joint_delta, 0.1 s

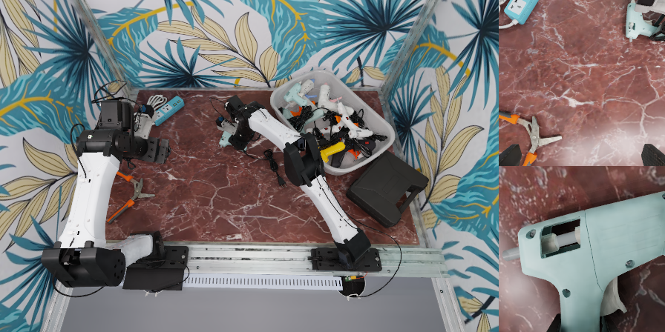R joints 38 153 140 -62 -5 -20, 436 57 14, 13 22 -97, 86 -52 0, 30. L joints 3 64 72 -66 7 12, 268 292 250, 50 -10 -86, -20 -98 0, 91. Camera -167 -9 928, 49 2 -87, 2 -100 -2

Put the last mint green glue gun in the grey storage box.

R500500500500500500470 L500500500500500500501
